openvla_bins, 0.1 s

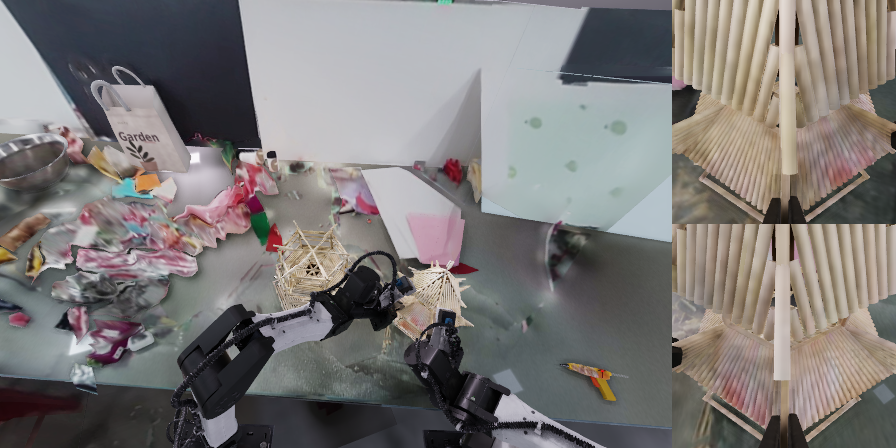R 235 265 742, 16 -32 93, 98 17 -11, 5. L 164 213 782, 81 15 57, 30 73 -61, 5. Camera 849, 2 -64 -77

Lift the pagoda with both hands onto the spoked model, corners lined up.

129 123 122 128 128 128 0 128 124 123 129 128 127 0
